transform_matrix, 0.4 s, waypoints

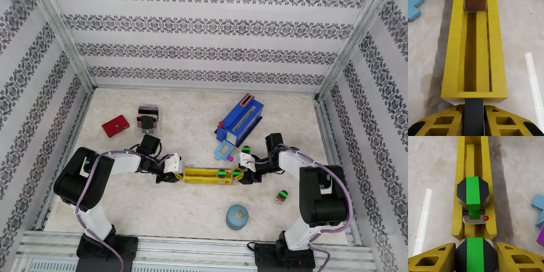R 274 -144 66, 1 76 -65, 100 0 1, 30. L 273 78 30, 2 -76 -65, -100 0 -2, 12. Camera -121 -27 954, 53 2 -85, 5 -100 1
right matrix: -0.002 1.000 0.006 0.274 0.646 -0.003 0.763 -0.144 0.763 0.005 -0.646 0.066; gripper: 0.030
left matrix: -0.013 -1.000 0.016 0.273 -0.654 -0.003 -0.757 0.078 0.757 -0.021 -0.653 0.030; gripper: 0.012

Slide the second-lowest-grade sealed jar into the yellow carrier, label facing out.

right matrix: -0.010 1.000 0.002 0.274 0.640 0.004 0.768 -0.128 0.768 0.009 -0.640 0.064; gripper: 0.000
left matrix: -0.014 -1.000 0.016 0.273 -0.654 -0.003 -0.757 0.078 0.757 -0.021 -0.653 0.030; gripper: 0.000
